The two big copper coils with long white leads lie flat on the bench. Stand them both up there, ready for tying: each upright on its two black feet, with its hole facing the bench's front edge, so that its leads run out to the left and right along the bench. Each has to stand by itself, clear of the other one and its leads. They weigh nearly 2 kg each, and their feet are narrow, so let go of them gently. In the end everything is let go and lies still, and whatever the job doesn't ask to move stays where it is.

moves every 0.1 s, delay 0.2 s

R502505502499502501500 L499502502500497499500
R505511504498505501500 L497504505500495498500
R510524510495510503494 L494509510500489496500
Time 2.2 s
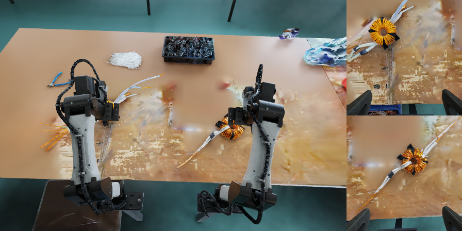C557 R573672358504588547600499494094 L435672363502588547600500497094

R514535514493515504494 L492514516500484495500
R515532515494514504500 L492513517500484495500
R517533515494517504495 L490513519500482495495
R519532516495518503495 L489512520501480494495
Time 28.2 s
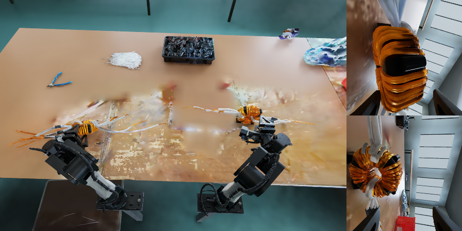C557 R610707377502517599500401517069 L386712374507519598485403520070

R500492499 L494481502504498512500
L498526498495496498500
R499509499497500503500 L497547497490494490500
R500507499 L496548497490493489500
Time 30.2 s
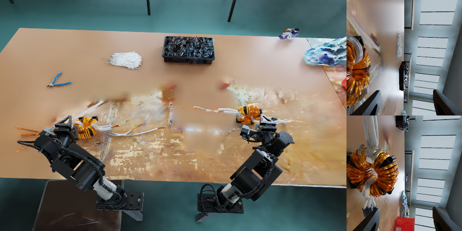C557 R610704377502519598500402519069 L383704374503515599499401515070

L501498501
L500498500
L500498500
L500498500
L501498501499501504500
L501499501498502507500
L501499501494503515500
L500499501491504520500
L500495502490505526500
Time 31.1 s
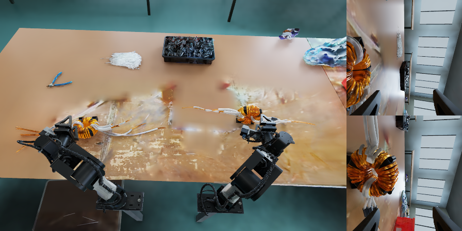C557 R610704377502519598500402519069 L384705374504518598504402518070

L501492502489506529500
L502493501488506530500
L502495500487507530500
L502497499487508529500
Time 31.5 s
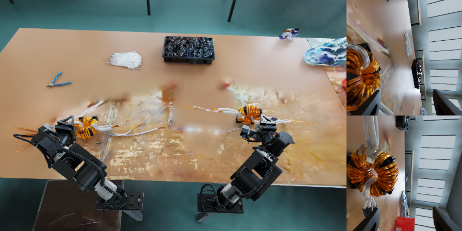C557 R610704377502519598500402519069 L384705375505527596526407525070

L502497498487509529500
L502497497487510529500
L503496497486510529500
L503496497486512529500
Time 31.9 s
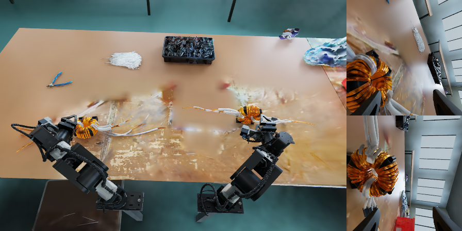C557 R610704377502519598500402519069 L384706376504540592550420532070

L504495497486513528500
L503496496486513527500
L504498495486514526500
L504501495485515525500
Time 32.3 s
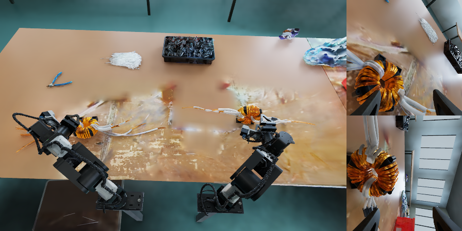C557 R610704377502519598500402519069 L384706377503551586572439533070

L504502495484516525500
L503504495484517524500
L504507494483517522500
L504508493483518521500
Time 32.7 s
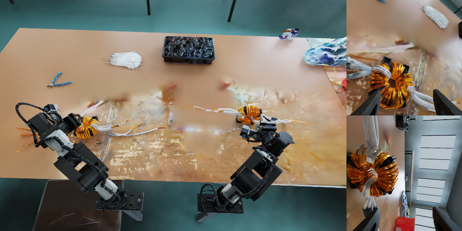C557 R610704377502519598500402519069 L385705377502561579589463527070

L504508493483518520500
L504507493483519520500
L504506493482520520500
L505506492482521519500
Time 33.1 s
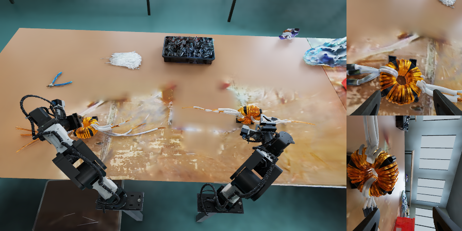C557 R610704377502519598500402519069 L384707377501571570598484515070

L505506492482521518500
L506507490482522517500
L506508490482522516500
L506508490481523515500
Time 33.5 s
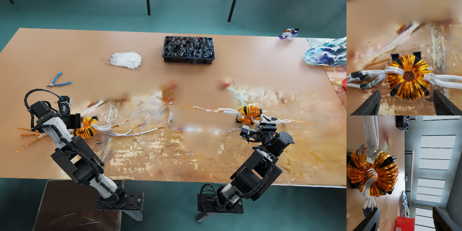C557 R610704377502519598500402519069 L384708378499580560600503496070

L506507490481523515500
L506506489481524514500
L506507487481524513500
L506507487481525512500
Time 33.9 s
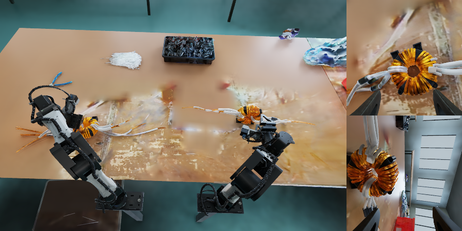C557 R610704377502519598500402519069 L384710378498588547594518471070

L506508487480525511500
L507508486480526510500
L508508486480526509500
L508508484479526508500
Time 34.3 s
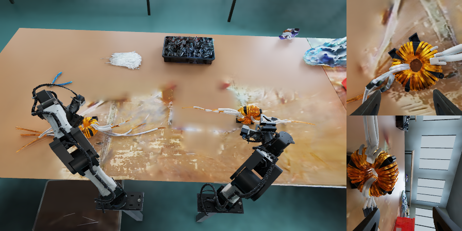C557 R610704377502519598500402519069 L384712379497593538584523450070

L508508484479527508500
L508508484478527507495
L509509482478527506495
L508508482478527505500
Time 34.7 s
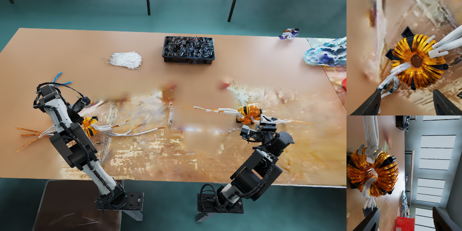C557 R610704377502519598500402519069 L383714380495597525564522427067

L509509481478528504500
L508508481477528503500
L509509480477528502500
L509509479477528501500
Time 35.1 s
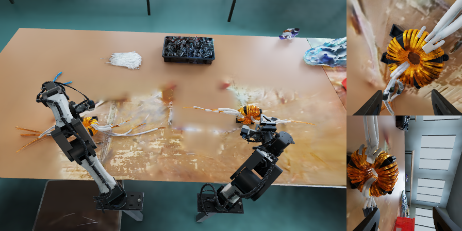C557 R610704377502519598500402519069 L383717380494599514546516412066

L510508477476527500500
L509505477479521499500
L509503477481517499500
L509502476483515498500
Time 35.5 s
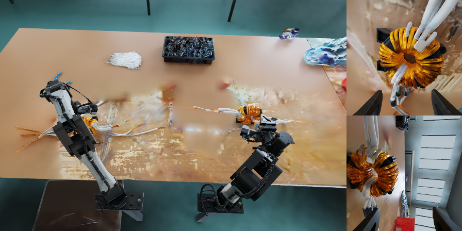C557 R610704377502519598500402519069 L382720381493600503524505403066

L509500477485511498500
L508499479487508498500
L509498479488505498500
L508498480489504498500
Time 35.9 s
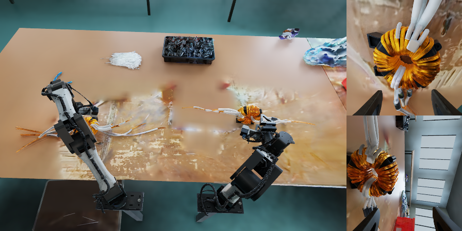C557 R610704377502519598500402519069 L383721380493600499514500401066

L508498480489503497500
L509498480489503497500
L509498482490502497500
L508500483491502497500
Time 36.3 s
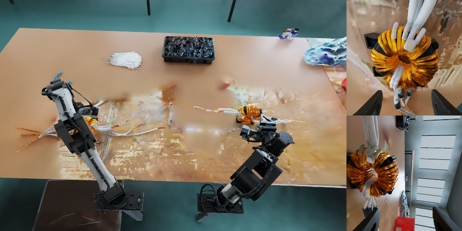C557 R610704377502519598500402519069 L383720380493600497513498401066

L507500486493501497500
L505500489495500498500
L503500493497500499500
L502500496
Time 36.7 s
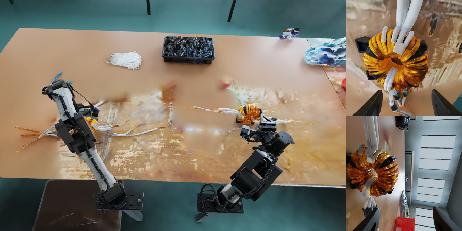C557 R610704377502519598500402519069 L384720376495599491511492401066

hold
hold
hold
L501510498497499499500
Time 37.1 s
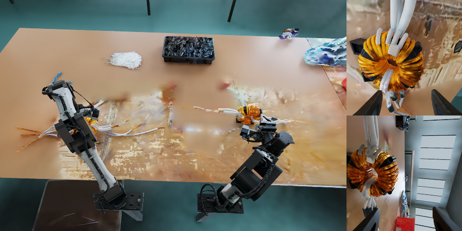C557 R610704377502519598500402519069 L385720375495599489511490401066

L502521497494499499500
L502530494492499499500
L502535493490499499500
L501533494492499500500
L498522499496498501500
L497518500498498502500
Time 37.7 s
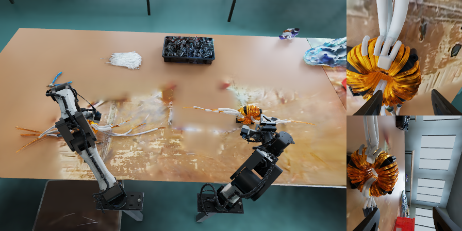C557 R610704377502519598500402519069 L386728373498598480509480402066

L496516502499498502500
L496518501498498502500
L497518501498498501500
L497518501499498501500
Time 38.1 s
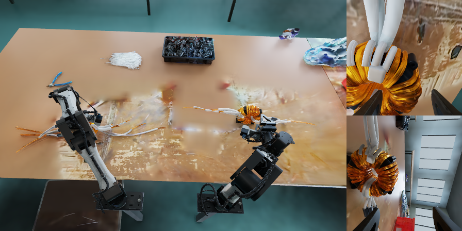C557 R610704377502519598500402519069 L386731372498597477508477403066

L498517501499498501500
L497517501
L497515501499498502500
L497513501
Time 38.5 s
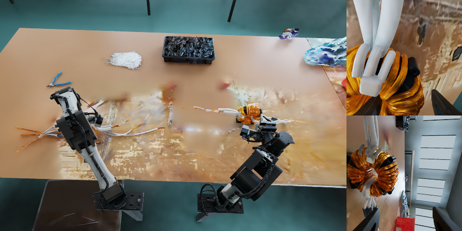C557 R610704377502519598500402519069 L386734371498597474508475404066

L497510502
L498509502
L499509502
L499508502
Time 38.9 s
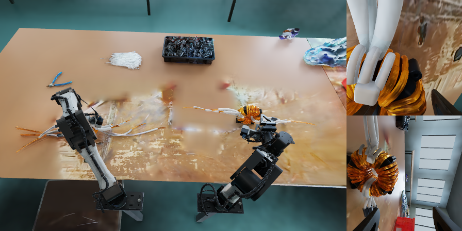C557 R610704377502519598500402519069 L386735371497596474509474404066

L499505502
L499502502
hold
hold
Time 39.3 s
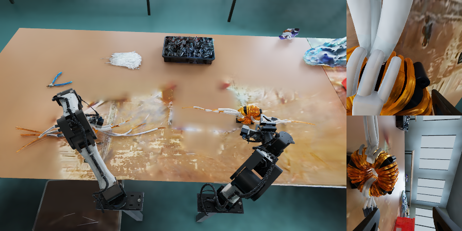C557 R610704377502519598500402519069 L385737371497596474510474404066

hold
L500499500500500499460
L500499499500500499460
L501499499500500499460
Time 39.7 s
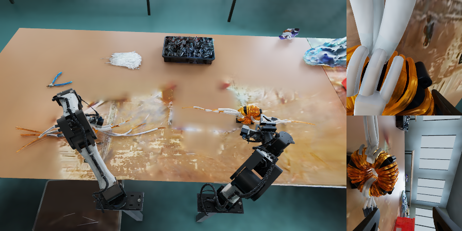C557 R610704377502519598500402519069 L385737372497596474511474404054

L501499499500500499460
L501499499500500499460
L499489502502500501490
L497479504505500503490
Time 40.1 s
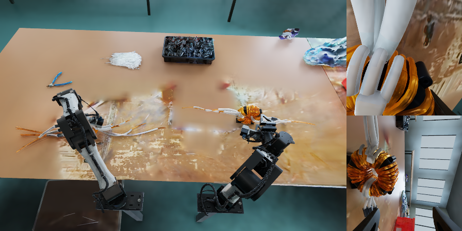C557 R610704377502519598500402519069 L385737372497596474511474404055

L495468506507500504490
L493458508510500506490
L492445510514500508490
L491433512518500509490
L490426515523500510490
L490427515523500510490
L491427515522500510490
L491427515521500510490
L491427515521500510490
L491427514521500510490
L491427514521500510490
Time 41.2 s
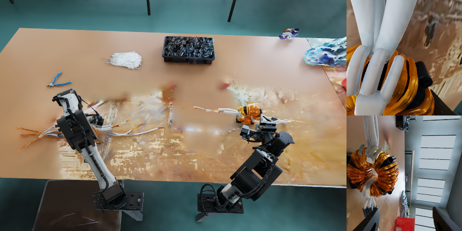C557 R610704377502519598500402519069 L386737372497597475511476404055

L491427514521500510490
L492430512519500510490
L491429513521500510490
L492435515524497509490
L494443515526494507490
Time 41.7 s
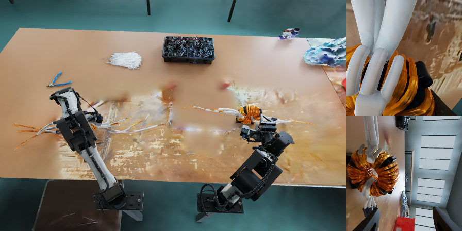C557 R610704377502519598500402519069 L385729374493598484511485402055

L495457515525489506490
L496470516524483505490
L497480517521477504490
L496484521521473503490
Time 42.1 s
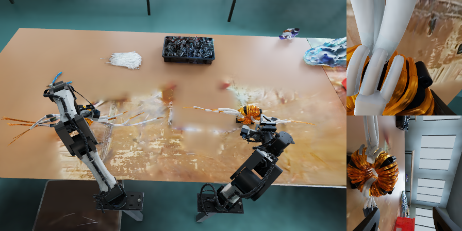C557 R610704377502519598500402519069 L385719374490599496517498402055

L496483524520470504490
L496480525520469505490
L496478525519469505490
L497478524518469504490
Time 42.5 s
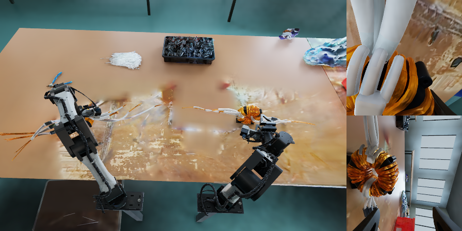C557 R610704377502519598500402519069 L387721374493600496542499409055

L498479524517469504490
L500479524517469504490
L500479524516470504490
L499480524515470504490
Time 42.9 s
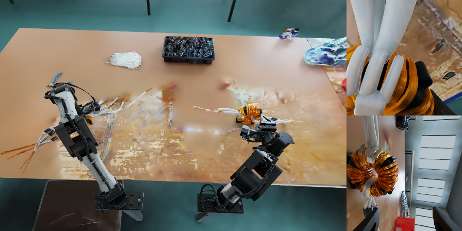C557 R610704377502519598500402519069 L389721375495600497566501425055

L498480524515470504490
L496480524514469504490
L495480523513469504490
L495480523512469504490
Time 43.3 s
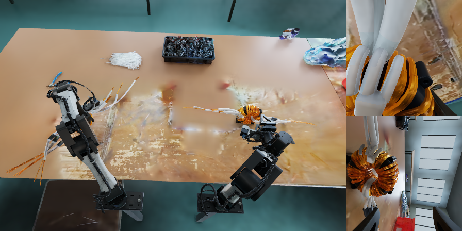C557 R610704377502519598500402519069 L392721377497600499584502446055

L495483522510469502490
L497487520508470499490
L499490519506471496490
L499496517504472493490
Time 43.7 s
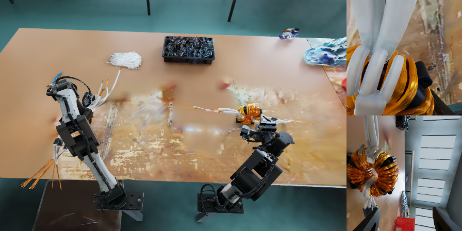C557 R610704377502519598500402519069 L393716379499600502596502472055

L500501516503472491490
L500502515503472489490
L501500516504472489490
L499497517505472488490
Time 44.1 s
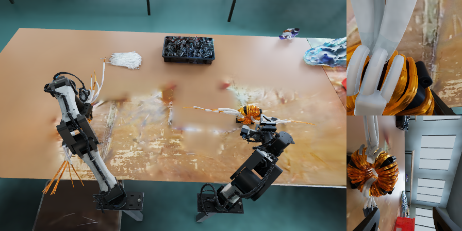C557 R610704377502519598500402519069 L396715384508599506600492500055

L498495520506471488490
L498494524507472487490
L499494530508472487490
L501493536509473486490
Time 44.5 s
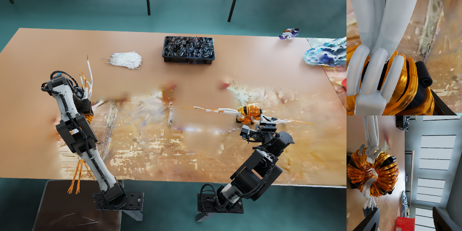C557 R610704377502519598500402519069 L395712388515598512595482525055

L502492541511473485490
L503490544512473484490
L503487546514474484490
L502485548515474484490
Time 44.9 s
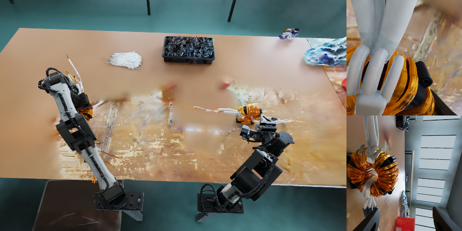C557 R610704377502519598500402519069 L395711395519596521585473545055

L501481551518475484490
L500478555521475485490
L498475559524476486490
L496471563527477487490
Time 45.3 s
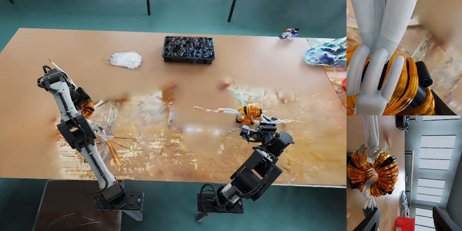C557 R610704377502519598500402519069 L394708403521593531568463563055

L494467566529477488490
L494462568532478489490
L495459569533479491490
L496456569534480492490
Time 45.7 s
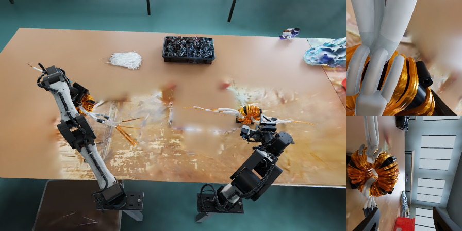C557 R610704377502519598500402519069 L390706412516588545546453575055

L500453559531487495490
L498447558532486498490
L497447551531491500490
L492445554532487501490
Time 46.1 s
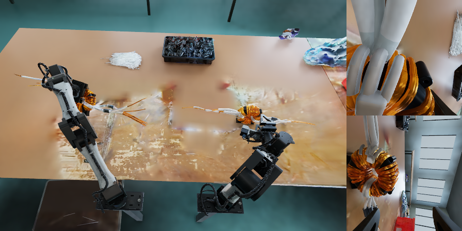C557 R610704377502519598500402519069 L388707421510584554525446580055

L492443548531492503490
L493441545531495504490
L493444547532495505490
L492448550532492505490
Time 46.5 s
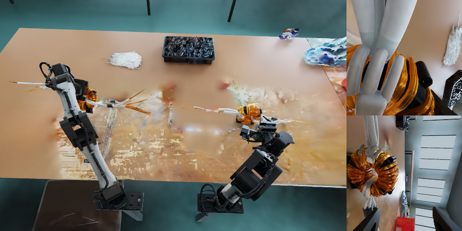C557 R610704377502519598500402519069 L387708424505583556514444582055

L492454550531493505490
L493453549532494506490
L494453548532498507490
L493454547532500508490
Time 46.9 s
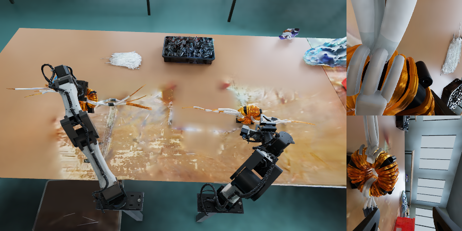C557 R610704377502519598500402519069 L386714426501583555506445583055

L494459542528501507490
L495466539525501505490
L496476537521501504490
L496476537521502504490
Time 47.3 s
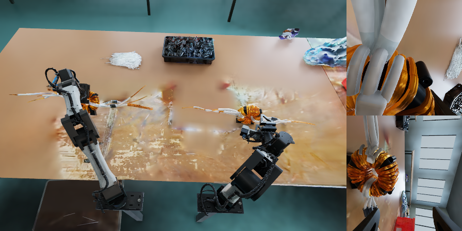C557 R610704377502519598500402519069 L385720425500584554504447584055

L497488534518502503490
L499501530514502501490
L499510526511501500490
L499510527511501500490
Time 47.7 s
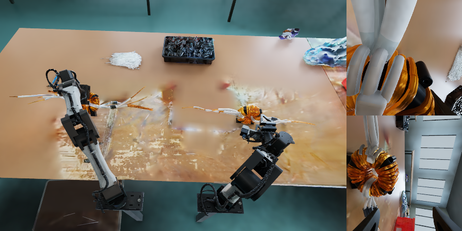C557 R610704377502519598500402519069 L386723424500586551502449586055

L500508525511501500490
L501503524512501500490
L501499524513501500490
L500496525514501500490
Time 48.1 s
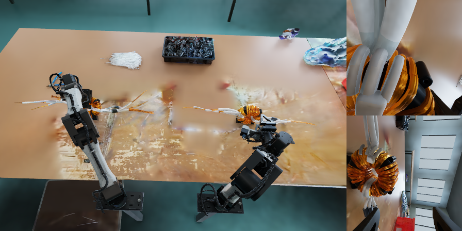C557 R610704377502519598500402519069 L386731422502589545501455589055

L499494526515502501490
L499493527515502501490
L499494527515502501490
L499496526515502501490
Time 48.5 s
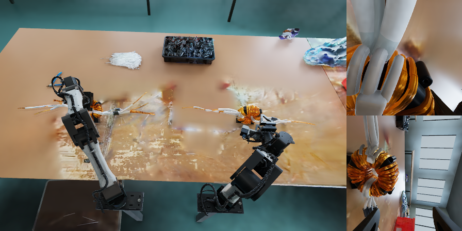C557 R610704377502519598500402519069 L387733420503590543499457590055

L499499525514502501490
L499500524514502501490
L499500524514502501490
L500500524514502501490
L500500524513502501490
L500500524513502501490
L499500524513502501490
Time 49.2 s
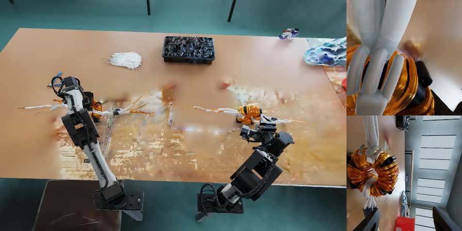C557 R610704377502519598500402519069 L387733420503590543499457590055

L499500524513502501490
L499500524513502501490
L499500524513502501490
L499500524512502501490
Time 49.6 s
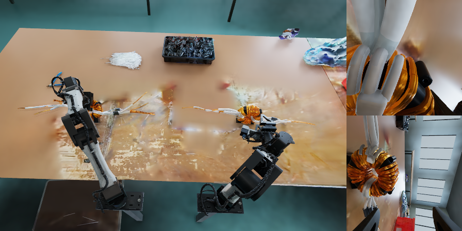C557 R610704377502519598500402519069 L387733420503590544499456590054

L498500524511502501490
L498500524511502501490
L498500524511502501490
L498500522512502501490
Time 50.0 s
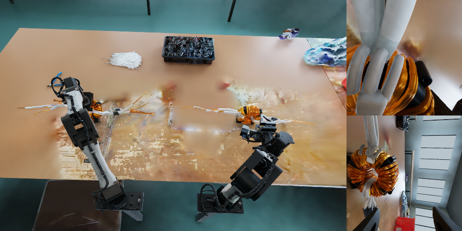C557 R610704377502519598500402519069 L387733420503589545499455589054

L498501520512502501490
L498499515515502500490
L498498511517501500490
L499495504520501500490
L498494499522501499490
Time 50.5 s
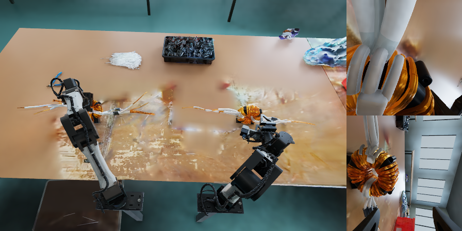C557 R610704377502519598500402519069 L387732419502586551499449586054

L498492494523500498490
L497491489523500498490
L498492488523500497490
L498493486523500497490
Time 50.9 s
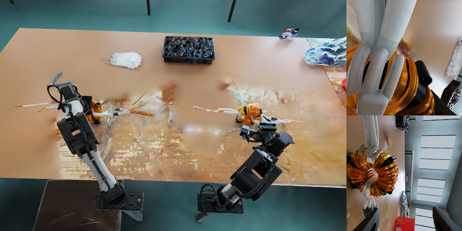C557 R610704377502519598500402519069 L388727416501573568501432573054

L498494486523500497490
L498495486523500497490
L497496486523500497490
L496497485524500497490
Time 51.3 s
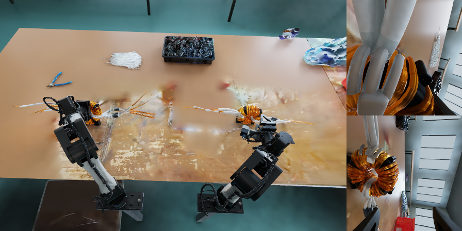C557 R610704377502519598500402519069 L389723410502554584502416554054

L496498485524500497490
L496499485524500497490
L495501490517499497490
L495502492516499497490
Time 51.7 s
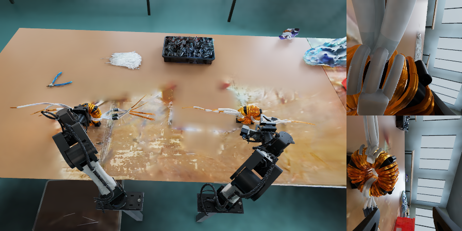C557 R610704377502519598500402519069 L389719403503530595502405530054

L494503493514499497490
L494503493515499497490
L494503495512498497490
L493504495511498496490
